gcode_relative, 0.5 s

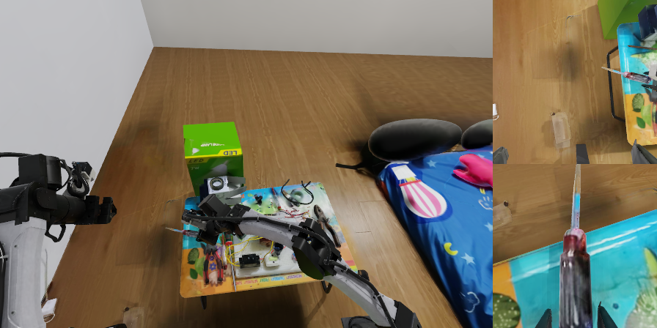R 349 183 18, 17 61 -77, 96 -28 -1, 32. L 277 409 315, 48 -1 -88, -3 -100 0, 92. Camera -106 27 887, 67 -3 -74, -6 -100 -2

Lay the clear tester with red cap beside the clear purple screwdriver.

T1 G91 G1 X31.6 Y-86.2 Z77.7 A1.1 B0.8 C-21.6 S31.2
